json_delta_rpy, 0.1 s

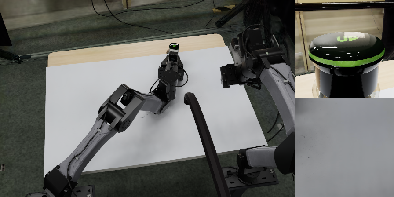R 260 -296 206, 44 0 -90, 0 -100 0, 74. L 514 -149 45, 96 -28 2, -28 -96 0, 41. Camera -343 84 1043, 56 -8 -83, -14 -99 1

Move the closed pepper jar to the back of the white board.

{"right": {"position": {"x": 0.7, "y": -0.6, "z": -0.2}, "rotation": {"roll": -0.1, "pitch": -0.2, "yaw": 0.2}, "grip": 0.81}, "left": {"position": {"x": 0.2, "y": 1.1, "z": -1.2}, "rotation": {"roll": 0.2, "pitch": 0.1, "yaw": 0.6}, "grip": 0.00}}
